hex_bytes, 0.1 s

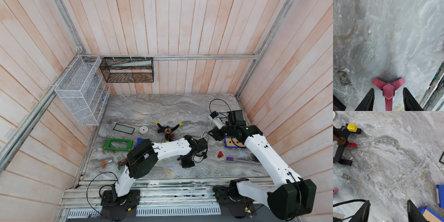R 266 702 420, -35 79 50, 81 0 58, 52. L 108 845 284, 0 100 -1, 16 -1 -99, 41. Camera 880, 0 78 63, 100 0 0

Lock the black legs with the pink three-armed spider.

8008008008008008006C87FF7FB8038008008009B4
